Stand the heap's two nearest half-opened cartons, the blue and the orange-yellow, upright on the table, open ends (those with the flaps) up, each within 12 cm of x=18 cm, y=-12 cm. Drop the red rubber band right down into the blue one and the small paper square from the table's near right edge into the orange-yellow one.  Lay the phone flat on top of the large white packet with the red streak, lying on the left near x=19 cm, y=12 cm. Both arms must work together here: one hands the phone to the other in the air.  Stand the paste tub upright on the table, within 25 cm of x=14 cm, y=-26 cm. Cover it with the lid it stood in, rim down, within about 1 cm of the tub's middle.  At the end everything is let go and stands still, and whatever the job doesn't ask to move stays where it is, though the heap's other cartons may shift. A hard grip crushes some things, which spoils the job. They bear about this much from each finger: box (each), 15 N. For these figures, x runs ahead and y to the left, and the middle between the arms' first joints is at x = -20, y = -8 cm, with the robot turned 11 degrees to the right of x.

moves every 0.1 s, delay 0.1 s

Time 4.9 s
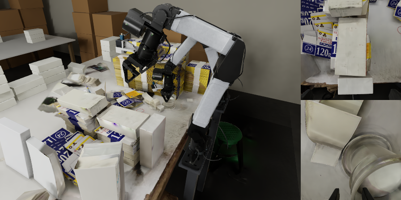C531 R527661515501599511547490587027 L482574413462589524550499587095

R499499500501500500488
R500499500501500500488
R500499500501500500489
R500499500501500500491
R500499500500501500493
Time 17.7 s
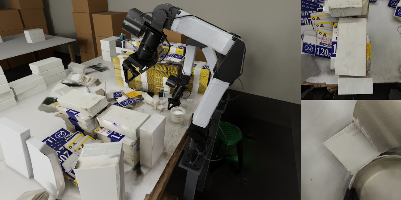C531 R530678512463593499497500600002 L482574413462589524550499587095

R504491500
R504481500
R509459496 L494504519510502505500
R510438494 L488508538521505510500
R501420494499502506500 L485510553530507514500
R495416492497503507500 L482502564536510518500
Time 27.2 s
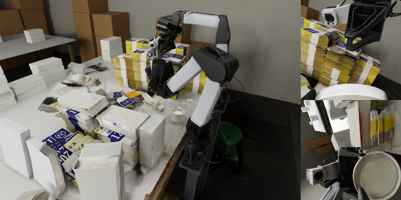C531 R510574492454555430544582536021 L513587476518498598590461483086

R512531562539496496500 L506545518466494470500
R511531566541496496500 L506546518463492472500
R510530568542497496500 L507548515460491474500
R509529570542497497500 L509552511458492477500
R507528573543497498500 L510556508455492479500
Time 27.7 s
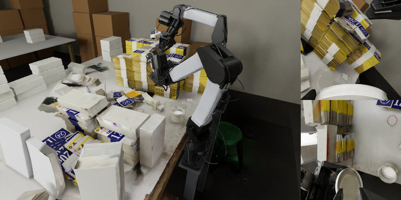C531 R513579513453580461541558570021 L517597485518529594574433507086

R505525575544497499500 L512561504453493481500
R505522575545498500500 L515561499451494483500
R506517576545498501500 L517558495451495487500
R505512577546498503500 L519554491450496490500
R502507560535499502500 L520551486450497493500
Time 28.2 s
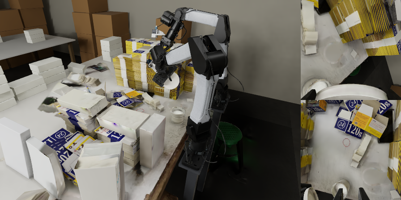C531 R515587536452588500537520591021 L522611493523569569562435544086

R500503540524500501500 L520550482449499496500
R498500525514500500500 L520548478449500498500
R501502516509501499500 L520545474448502500500
R503504511506501498500 L520542470448503502500
R504505509505502498500 L519538467448505504500
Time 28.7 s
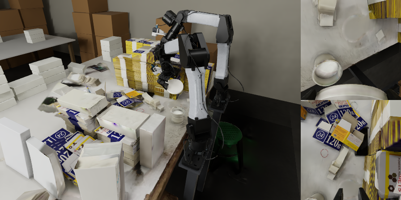C531 R514587545450585515535504594021 L529624497525593526563464569086

R504504507503502498500 L516542464453505504500
R503502505 L513546461458505504500
R502500503 L507549460467502503500
L503548465476501502500
L500532472484500501500
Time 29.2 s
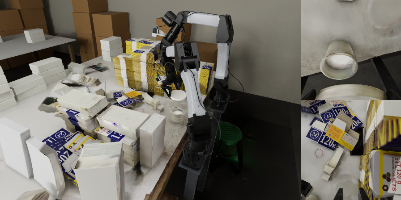C531 R515588547451585519536500593021 L534640494521597490568493573086

L500520477488500501500
L501513482491500501500
L501511482491500500500
L502511481490500500500
L502510480490500500500
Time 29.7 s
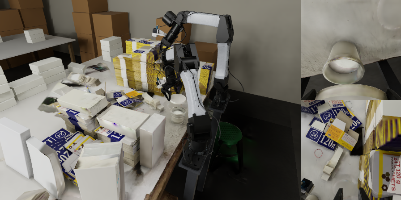C531 R515588547451585519536500593021 L534643493520597488569495573086

L502509481490500500500
L502507484492500499500
L502504490495500499500
L501501495
hold
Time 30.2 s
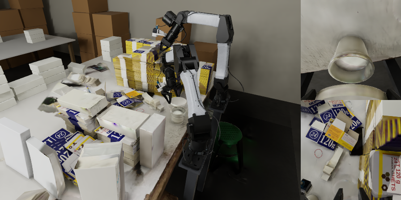C531 R515588547451585519536500593021 L534645488520596480568500573086

hold
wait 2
L499511503498500498500
L498522504496500496500
L498529506495500494500
L499528507497500494500
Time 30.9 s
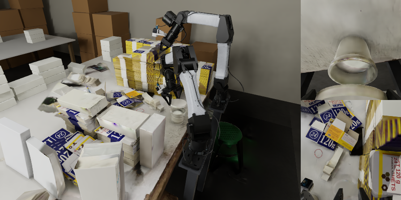C531 R515588547451585519536500593021 L534652488522594475569504573086

L498516507500500495500
L497507507502500497500
L497503509504500498500
L498505509504500498500
L498507508504500498500
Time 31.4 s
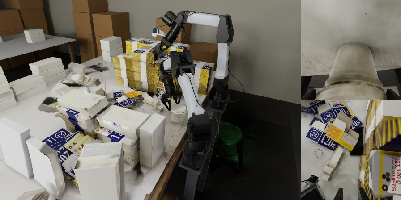C531 R515588546451585518536501593021 L534658487524593471568505573086

L499508507504500498500
L500507506505501499500
L500506504505501500500
L500504504506501502500
L499500507509501504500
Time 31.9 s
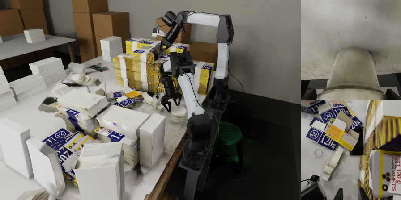C531 R515588546451585518536501593021 L535662487525593472568504573085

L498495508509500504508
L497488511509500504500
L496485513508500503500
L497486513507500502500
L497486512507500502500
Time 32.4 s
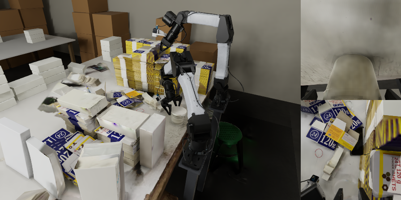C531 R515588546451585518536501593021 L535664486523594473568504573085

L497486512507500502500
L497486511506500502500
L498490508504500501500
L499496504502500501508
hold
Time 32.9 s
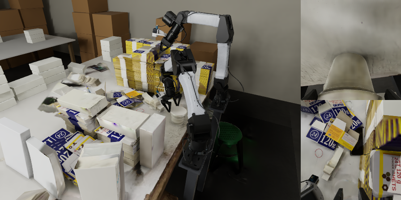C531 R515588546451585518536501593021 L534660488522595479568501573083

L500500500
L500500500500500500508
hold
hold
hold
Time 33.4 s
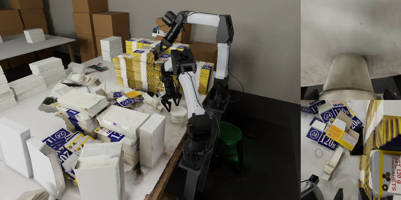C531 R515588546451585518536501593021 L534660489521596479568501573081

L500500500500500500508
hold
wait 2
L500500500500500500508
hold
hold
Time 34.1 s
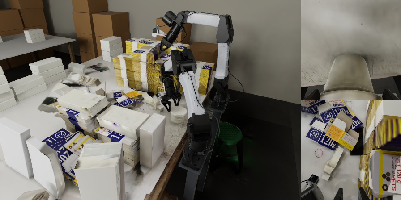C531 R515588546451585518536501593021 L534660489521596479568501573078

hold
hold
R499500500500500500510 L501500500500500499517
R500500500500500500510 L501500500500500500517
R500500500500500500506 L500500500500500500509
hold
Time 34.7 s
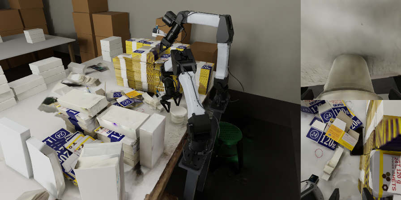C531 R515588546451585518536501593031 L534660489521596479568501573094

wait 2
L498498502
L495497504
L494481506
L494467504
R488518496510493497500 L494455495500500501500
R477536492520486493500 L493446485501500503500
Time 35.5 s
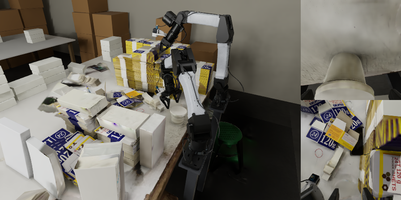C531 R515589546452586518536500593031 L533653492520596482568499573094

R467549490529481491500 L488437469506500509500
R458548493535478491500 L481434458510500514500
R454543501539479493500 L476437450513500518500
R451543506540480494500 L471441456517500521500
R450549506541481493500 L467447457518500522500
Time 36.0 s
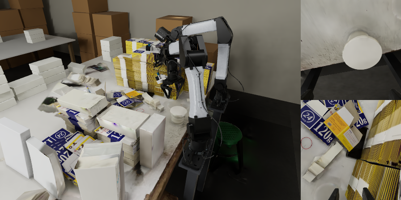C531 R504612537457584532505466594031 L530625476506600497568498573094

R451551504541481492500 L465451457518500523500
R450550502542482492500 L461456454517501523500
R448548501542482493500 L460458452516501522500
R450548502540484494500 L457462450515501522500
R453549503538487494500 L457464449514502522500
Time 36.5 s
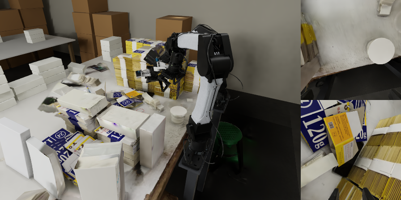C531 R489638532457572554472432568031 L518604454481596522567496574094

R463542509529492498500 L457466448513503522500
R471534513521496501500 L458465449513504521500
R475524518514499504500 L459464450513505521500
R475521518510500506500 L462464453513507520500
R480513515507501506500 L475477475508510515500
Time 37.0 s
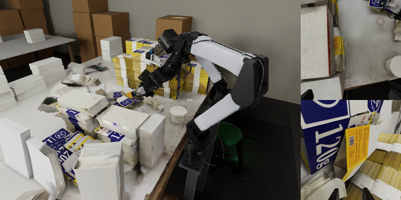C531 R480658533455562564461422549031 L503589427455581537560497580094

R488506512505502505500 L487489499503513509500
R492499509504502504500 L495499516501515504500
R492497507504502504500 L493501515501510503500
R493498506504502503500 L492499511501506503500
R494499506504502502500 L492498510501504503500
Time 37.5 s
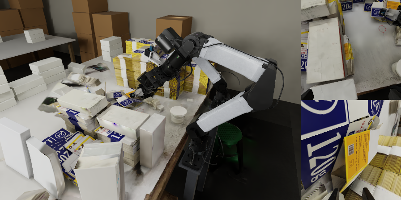C531 R478659535453560565464420548031 L501586424454578542567499575094

R496501505503502501500 L492498508501503503500
R499502503 L494498505
R501503501 L497499503
hold
hold
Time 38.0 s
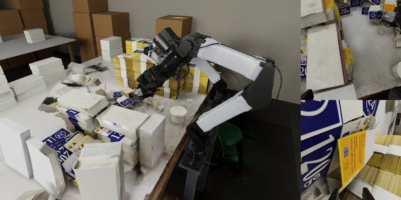C531 R477659537454557568465418546031 L499586426453576545569500573094

hold
hold
R499507503501501503500
R499513507503502505500
R498516510504502506500
R498514513504502505500
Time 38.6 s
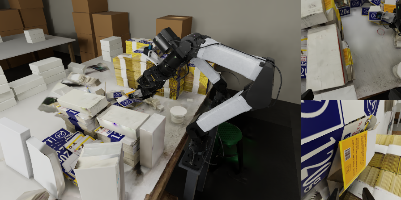C531 R477663538453555569468417545031 L499586426453576545569500573094

R495506513503502505500
R492500513502501504500
R489498512501500504500
R491501511
R493500509502500502500
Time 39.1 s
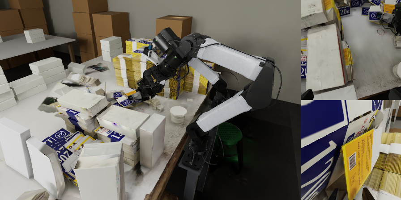C531 R475665543452551572473414543031 L499586426453576545569500573094

R494498507503499503500
R494492506506499504500
R494486506508499506500
R495482508509500507500
R496480508509500507500
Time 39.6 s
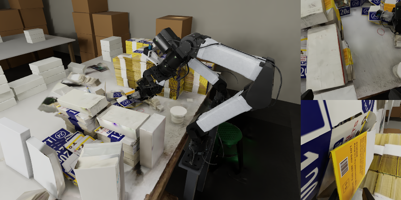C531 R472663545449544574476410537031 L499586426453576545569500573094

R497481508508500506500
R498482508508500506500
R500484508507500505500
R500484508507500505500
R501490506505500503500
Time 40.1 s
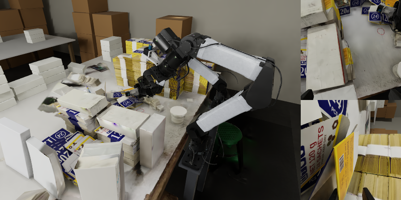C531 R469656548446532578484405528031 L499586426453576544569500573094

R503495504503500502500
R504500501
R504502501
R504503500
R505504500
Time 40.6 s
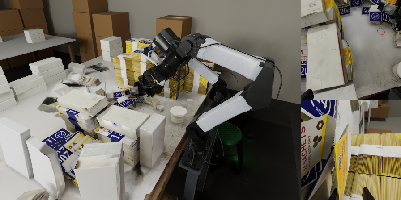C531 R469653548445529579486404525031 L499586426453576544569500573094

R505505500
R504504500
R502502500
hold
hold
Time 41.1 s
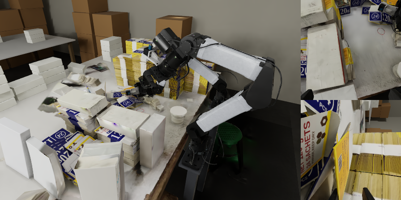C531 R470655549446529579485404525031 L499586426453576544569500573094

hold
R499500500500500500474
R499499500500500500474
R499500500500500500488
hold
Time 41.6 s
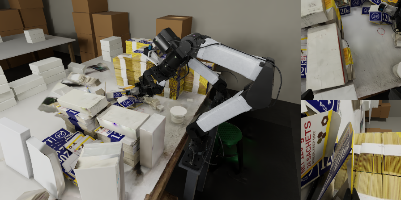C531 R470655549446529579485404525003 L499586426453576544569500573094

hold
hold
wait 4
R500485498 L500499500500500500460
R501470497 L500500500500500500460
R503452490 L500499500500500500461
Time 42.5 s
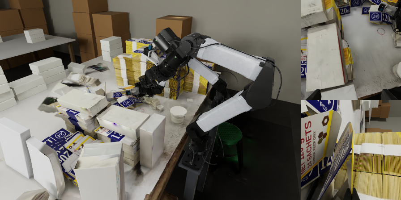C531 R470655549446529579485404525003 L499586426453576544569500573055

R506435484 L500499500500500500481
R505424477496499506500 L500499500500500500490
R503424468491497511500
R499447470482495518500
R496470475475493523500
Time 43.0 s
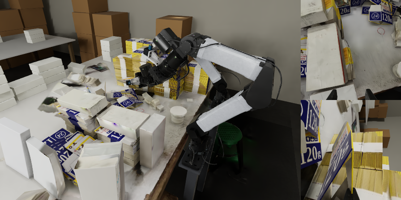C531 R471630542442528577493405530002 L499586426453577544569500573036

R492491480470491525500
R491500480466489526500
R489494481464489528500
R488485481463489531500
R488477478462489532500
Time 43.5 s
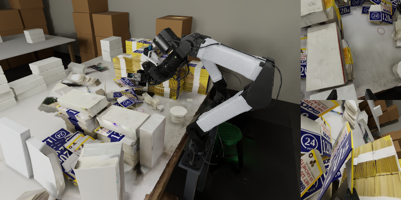C531 R469633537428537559512423563002 L499586426453577544569500573036

R487471476461489532500
R488467474460488531500
R489465474459488530500
R493465473458487528500
R495465471457486526500
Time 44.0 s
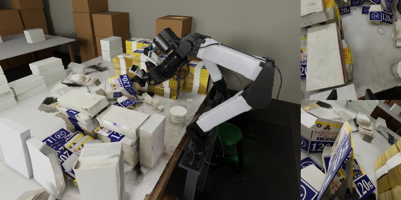C531 R467632531414536535523466591002 L499586426453577544569500573036

R498464469457485523500
R499462468456485522500
R502461467456484519500 L490502517512498495500
R505461466456483517500 L480504534523495490500
R509461466456482514500 L472506548532495484500
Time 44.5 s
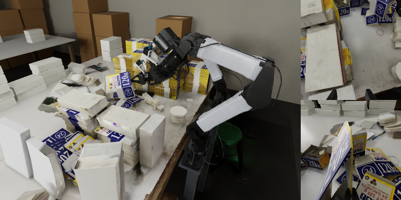C531 R468628523405530507514520597002 L498585429454574549567493574036

R512461465456481512500 L469510554536495481500
R516462464456480509500 L472506553539496480500
R519462464457479507500 L475501551541498480500
R523463464458478503500 L480495546541500479500
R525463464458477501500 L482495542541502478500
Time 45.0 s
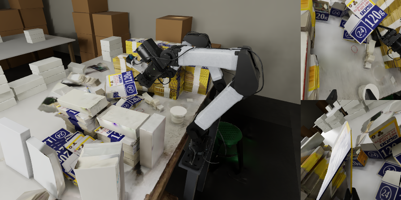C531 R473623515405520478497568573002 L487593446468561573552447567036

R529463464459476498500 L489497536539506476500
R532465464460475496500 L494498530537509475500
R536467465462474492500 L502498523535512473500
R539469465464473490500 L508498517533515473500
R542470466465472487500 L517500508530519472500
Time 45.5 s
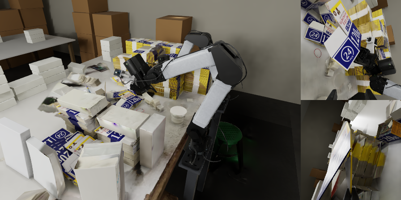C531 R482618506415510449494596529002 L483597457489534593527410535036

R544471466466472486500 L522501501527521472500
R534475474476478490500 L520497498520518481500
R524479481487485496500 L517493498513513491500
R514481487495491500500 L512489498508509499500
R511485491498494502500 L509493497505505501500
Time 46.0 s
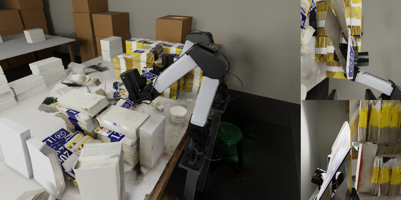C531 R491614499427502431504600499002 L487598458509512599506401512036

R509486493500496502500 L507499497503504500500
R508487494501496503500 L506501496502503500500
R506489496501497503500 L504503497
R503493497 L502503498
R501498499 L501503499
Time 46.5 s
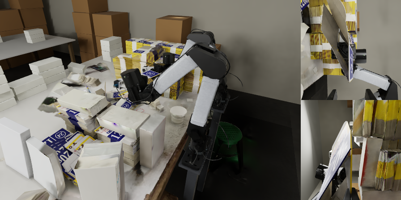C531 R493610498430500428501600499002 L488597457512510599507401509036

L500502499
L499502500
L499502500
L499502500
L500502500
L500502500
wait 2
L501503510
L502504519501499499500
L501504525
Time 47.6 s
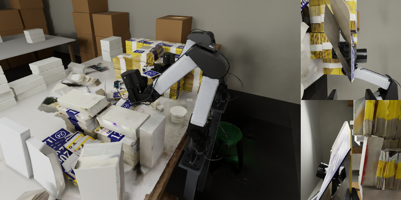C531 R493610498431500428502600498002 L489598458512510599506401509036

L501500527
L498495524502498501500
L497493521502497501500
L496493521502497501500
L496492521502497502500
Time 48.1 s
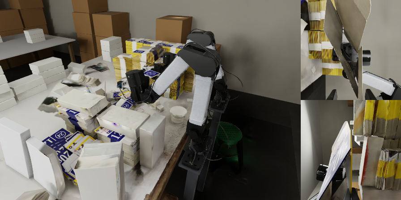C531 R493610498431500428502600498002 L491601467514510599503401510036

L495491516502498502500
L493488511502498503500
L492486507503498503500
L494487506503498503500
L495489505502498503500
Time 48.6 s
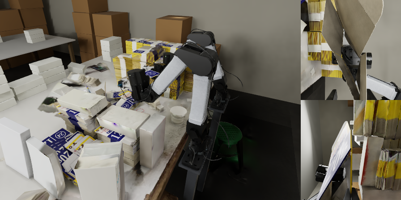C531 R493610498431500428502600498002 L491602470513510599503401510036

L495490505502499503500
L496491504502499502500
L498493503
L500497501
hold
